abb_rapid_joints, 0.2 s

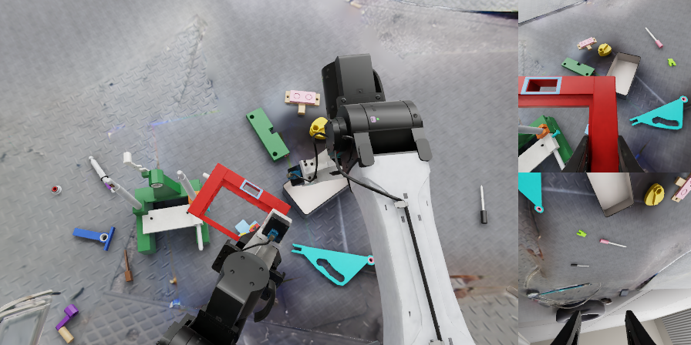R joints -11 97 99 -78 25 -99, 331 -303 341, 14 -46 -88, 98 -5 18, 42. L joints -48 74 44 -7 -6 6, 272 -105 266, 61 -51 -60, -72 -68 -15, 27. Camera 165 -64 875, 34 -10 -93, -29 -96 0
T_ROB_R: MoveAbsJ [-11.2,96.9,99.0,-77.8,25.5,-99.1], vmax, fine, tool0;
T_ROB_R: g_MoveTo 42.5;
T_ROB_L: MoveAbsJ [-47.8,74.1,44.0,-7.2,-5.8,6.2], vmax, fine, tool0;
T_ROB_L: g_MoveTo 27.0;

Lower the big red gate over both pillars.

T_ROB_L: MoveAbsJ [-49.4,71.4,41.6,-1.8,-3.4,8.7], vmax, fine, tool0;
T_ROB_L: g_MoveTo 0.0;
